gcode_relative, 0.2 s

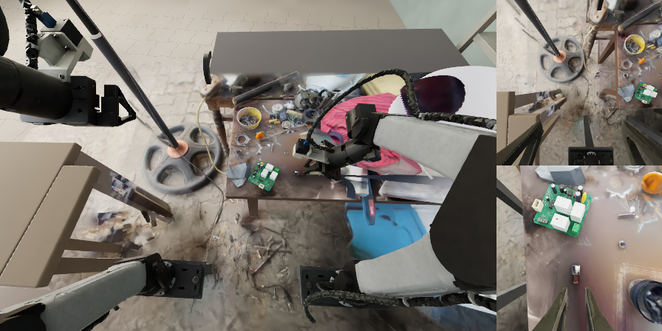R 306 -164 44, 7 54 -84, 99 -14 -1, 22. L 282 273 308, 49 0 -87, -1 -100 -1, 93. Camera 54 -11 559, 45 5 -89, 4 -100 -4

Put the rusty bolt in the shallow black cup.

T1 G91 G1 X-0.3 Y0.6 Z-5.5 A0.0 B0.0 C0.0 S21.6
